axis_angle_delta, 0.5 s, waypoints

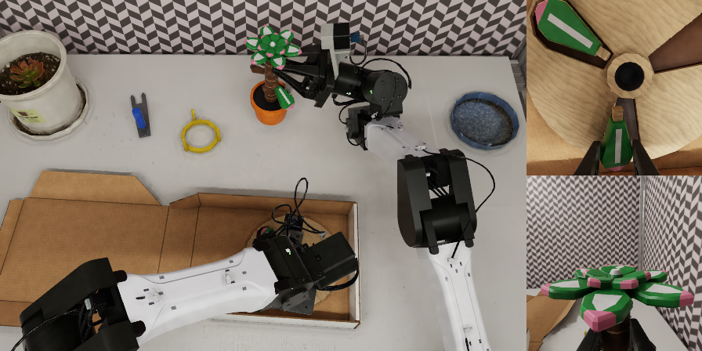R 558 -28 193, 8 96 25, 100 -8 -2, 24. L 205 -32 33, 20 -1 -98, -18 -98 -3, 28. Camera -1 -5 851, 46 1 -89, 1 -100 0

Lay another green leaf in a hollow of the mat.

right position: 0.0 0.0 0.0; rotation: -0.66 0.60 0.45 0.1; gripper: 1.2
left position: 0.2 -0.3 0.8; rotation: -0.81 -0.38 -0.45 1.1; gripper: 1.6
